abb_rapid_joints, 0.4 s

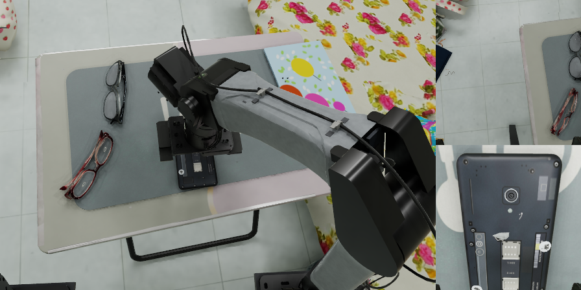R joints 40 102 69 -53 2 33, 262 -54 49, 9 2 -100, 11 -99 -1, 92. L joints 14 77 98 -83 7 10, 277 307 305, 48 -1 -88, 3 -100 3, 92. Camera -9 0 714, 38 -13 -92, -5 -99 12
T_ROB_R: MoveAbsJ [39.5,102.2,69.3,-52.6,2.4,33.3], vmax, fine, tool0;
T_ROB_R: g_MoveTo 92.2;
T_ROB_L: MoveAbsJ [14.0,77.2,98.4,-83.4,7.0,10.2], vmax, fine, tool0;
T_ROB_L: g_MoveTo 92.2;

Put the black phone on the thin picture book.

T_ROB_R: MoveAbsJ [39.5,103.0,69.5,-52.3,3.5,33.7], vmax, fine, tool0;
